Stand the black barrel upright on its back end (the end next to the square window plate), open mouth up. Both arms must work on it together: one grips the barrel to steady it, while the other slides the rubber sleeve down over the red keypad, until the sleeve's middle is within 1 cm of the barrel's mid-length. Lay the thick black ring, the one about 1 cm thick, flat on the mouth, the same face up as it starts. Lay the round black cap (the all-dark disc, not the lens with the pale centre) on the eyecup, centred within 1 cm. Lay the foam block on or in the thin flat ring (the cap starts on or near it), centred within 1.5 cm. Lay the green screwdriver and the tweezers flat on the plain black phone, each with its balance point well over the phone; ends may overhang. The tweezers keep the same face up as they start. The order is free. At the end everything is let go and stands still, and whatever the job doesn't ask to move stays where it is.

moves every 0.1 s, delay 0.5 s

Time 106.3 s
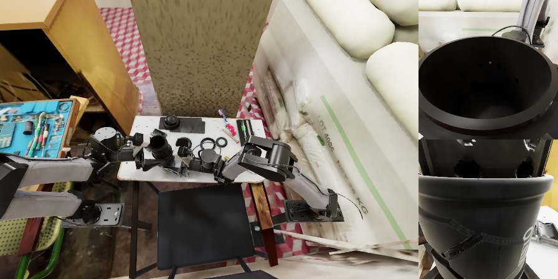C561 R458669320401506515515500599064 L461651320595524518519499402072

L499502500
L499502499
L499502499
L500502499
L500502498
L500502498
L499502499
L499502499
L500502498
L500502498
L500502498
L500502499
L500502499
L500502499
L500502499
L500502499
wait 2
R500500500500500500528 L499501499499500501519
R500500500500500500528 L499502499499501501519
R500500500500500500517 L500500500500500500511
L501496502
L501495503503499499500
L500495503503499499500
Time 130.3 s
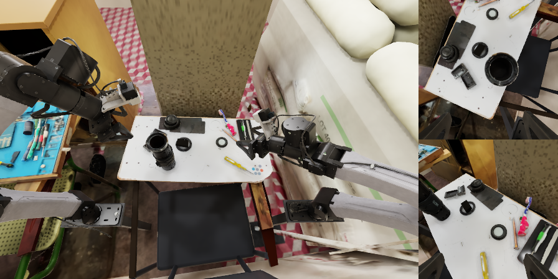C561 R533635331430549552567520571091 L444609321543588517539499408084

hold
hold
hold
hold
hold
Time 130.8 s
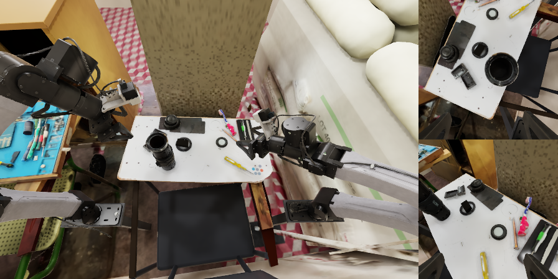C561 R533635331430549552567520571091 L444609321543588517539499408084

hold
hold
hold
hold
hold
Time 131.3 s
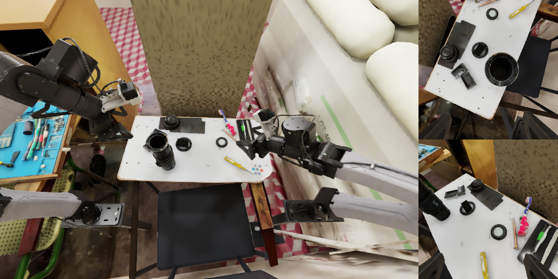C561 R533635331430549552567520571091 L444609321543588517539499408084

done
